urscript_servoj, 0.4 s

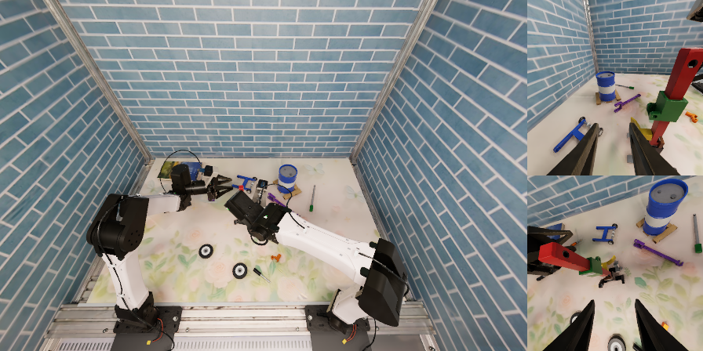R joints 55 91 76 -43 30 56, 296 -33 190, 67 9 -74, -10 -97 -21, 53. L joints -10 118 64 38 67 16, 436 71 157, 21 -97 -9, -98 -21 -3, 39. Camera -53 -58 801, 64 -1 -77, -1 -100 1
servoj([0.9591, 1.5852, 1.3256, -0.7492, 0.5241, 0.9831]) # right
rq_move(107) # right
servoj([-0.1694, 2.0513, 1.1252, 0.6689, 1.1757, 0.2710]) # left
rq_move(144) # left

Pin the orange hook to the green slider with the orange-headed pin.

servoj([0.8594, 1.6073, 1.2461, -0.8348, 0.3055, 1.0359]) # right
rq_move(109) # right
servoj([-0.1176, 2.1376, 1.3075, 0.3262, 1.0706, 0.4573]) # left
rq_move(142) # left
